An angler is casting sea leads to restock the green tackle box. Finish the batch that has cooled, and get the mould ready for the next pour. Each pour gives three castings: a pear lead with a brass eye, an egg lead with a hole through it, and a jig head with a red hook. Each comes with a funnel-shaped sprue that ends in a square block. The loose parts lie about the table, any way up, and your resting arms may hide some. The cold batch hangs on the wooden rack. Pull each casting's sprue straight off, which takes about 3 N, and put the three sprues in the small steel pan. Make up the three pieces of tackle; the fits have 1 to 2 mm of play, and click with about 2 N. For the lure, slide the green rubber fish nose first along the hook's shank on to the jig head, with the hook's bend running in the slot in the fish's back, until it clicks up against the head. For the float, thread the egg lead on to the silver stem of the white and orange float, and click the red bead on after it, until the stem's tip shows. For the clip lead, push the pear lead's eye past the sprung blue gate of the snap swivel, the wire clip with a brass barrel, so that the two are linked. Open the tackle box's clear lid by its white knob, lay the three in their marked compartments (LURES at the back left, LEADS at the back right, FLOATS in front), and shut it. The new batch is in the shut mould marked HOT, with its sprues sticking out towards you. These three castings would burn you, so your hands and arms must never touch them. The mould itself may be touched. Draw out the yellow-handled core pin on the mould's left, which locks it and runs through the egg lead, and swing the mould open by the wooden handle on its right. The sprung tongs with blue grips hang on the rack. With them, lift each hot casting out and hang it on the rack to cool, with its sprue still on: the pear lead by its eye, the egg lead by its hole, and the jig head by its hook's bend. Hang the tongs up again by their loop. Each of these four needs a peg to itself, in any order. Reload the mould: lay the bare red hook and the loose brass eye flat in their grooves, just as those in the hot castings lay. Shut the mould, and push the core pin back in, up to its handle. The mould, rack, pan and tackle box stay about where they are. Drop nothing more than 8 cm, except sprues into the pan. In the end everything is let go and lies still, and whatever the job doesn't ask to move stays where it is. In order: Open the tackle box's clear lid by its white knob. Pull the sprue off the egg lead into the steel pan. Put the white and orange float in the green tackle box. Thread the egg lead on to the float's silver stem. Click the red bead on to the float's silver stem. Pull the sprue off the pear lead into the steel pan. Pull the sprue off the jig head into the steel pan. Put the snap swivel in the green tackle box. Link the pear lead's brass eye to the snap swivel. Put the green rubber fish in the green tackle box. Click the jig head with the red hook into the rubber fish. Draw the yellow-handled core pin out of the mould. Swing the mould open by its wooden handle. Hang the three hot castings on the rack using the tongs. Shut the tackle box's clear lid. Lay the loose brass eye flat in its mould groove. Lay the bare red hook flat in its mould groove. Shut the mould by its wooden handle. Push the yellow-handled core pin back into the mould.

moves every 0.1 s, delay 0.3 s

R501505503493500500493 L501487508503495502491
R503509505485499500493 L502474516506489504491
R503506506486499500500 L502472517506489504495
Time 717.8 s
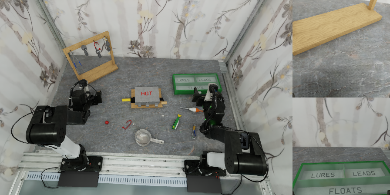C558 R582681379503510599600498498095 L425708387502546589599490503095

R503505508484499499493 L499462522509485504490
R502514507479498499493 L494459522509482504491
R501515505481498499500 L492465518508483504495
R502514504480498499493 L494462519509482504491
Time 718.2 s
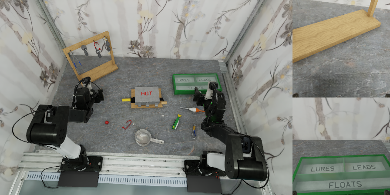C558 R582683380502520598600499498087 L428704391496543590600493507085

R502517503478498499493 L492462518508480505491
R502512503481499499500 L493468516507483504495
R502514504480499499492 L494468517507482504490
R502519502477498499492 L492471516506481505490
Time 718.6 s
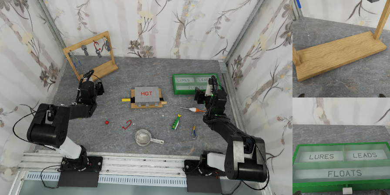C558 R583686382501538593600498499078 L428694397482535592598496520072

R502517502480498499500 L493476514505483504495
R503515502479498499493 L496470515506483505491
R503516501478498499493 L494469516506481505491
R502513501481498500500 L495473514505484504495
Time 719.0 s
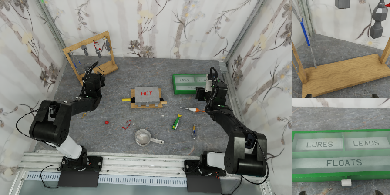C558 R584689384501554584600498500069 L429683404468526591594498534060

R502512500482499500492 L495474512505485504491
R502513497483499500492 L494478509504485504491
R502511500484499499500 L497479510504486504495
R503509499486499499500 L498481509503488504500
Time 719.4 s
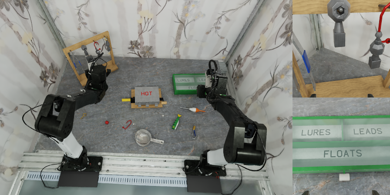C558 R585692386500569572600498501062 L429673410455518588589498546049

R503506498490499499500 L498488504501491504500
R504507499487499499493 L497493501500494503500
R504508501485499499493 L498498499499496503500
R505508504483499499500 L499499500499497502500
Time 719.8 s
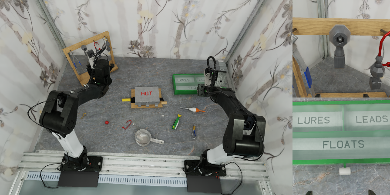C558 R585695386499579562600499502056 L429667414445512583583497555043

R504507499487499499500 L500499500499498502500
R504508496487499499493
R504509495485499499493 L501498501
R504509500484499499495 L501498501
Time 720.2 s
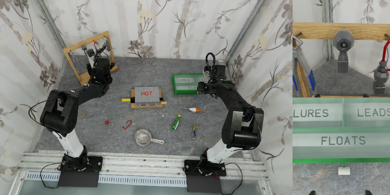C558 R586697389498585552600500503050 L428666414442511581581498558043

R504508499485500499500
R504507495489500498500
R504505492492500498500
R503502493495500498500
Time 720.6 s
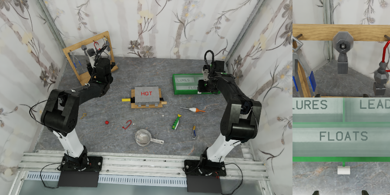C558 R586699390497591541600501504043 L428666414441510580581499559043

R503501497497500499500
R503500499
R502500500
R503500500
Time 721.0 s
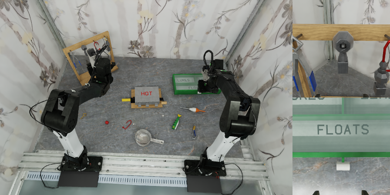C558 R586700388498594535600501504043 L428666414441510580581500559043

R502500500
hold
hold
hold
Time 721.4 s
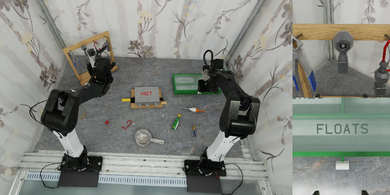C558 R587700388498594534600501504043 L428666414441510580581500559043

hold
R499509504 L493500509
R498518508 L486500517
R498517508 L487500516
R498519509 L483501516
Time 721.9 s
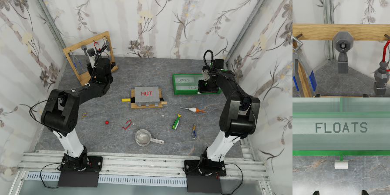C558 R587700388498594534600500504043 L428666414441510580581500559043

R498517508 L485500516501501499500
R498519508 L487500518
R498517504 L490500512
R497516503 L491500510
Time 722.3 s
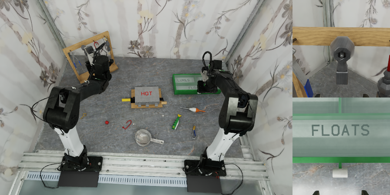C558 R587705390498594533600500504043 L425666419441510580580500560043

R497513502 L492499509
R497514503 L490499510
R497515502 L489500509
R497515501 L490500509
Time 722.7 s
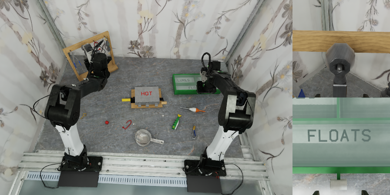C558 R587709392499594534600500504043 L423666423441510580580499559043

R496514501 L491500509
R496513500 L492500508
R496510500 L493501505
R496509499 L494501503
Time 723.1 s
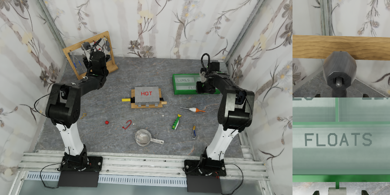C558 R588711393499594534600500504043 L421666425441510580580498559043

R496507498 L495501502
R496507498 L495500502
R496507497 L496501501
R496507497 L498501501
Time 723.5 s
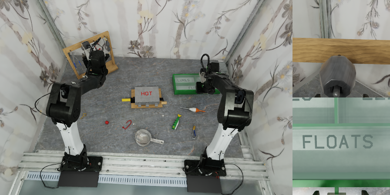C558 R588712394499594534600500504043 L420666426441510580581498559043

R496506497
R497503499
hold
hold
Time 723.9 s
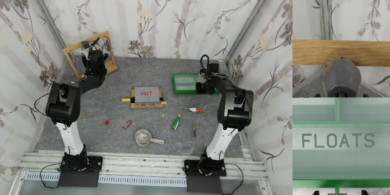C558 R587714393499594534600500504043 L419666427442510580581498559043

hold
hold
hold
R500500499499500500460 L499499500501500500460
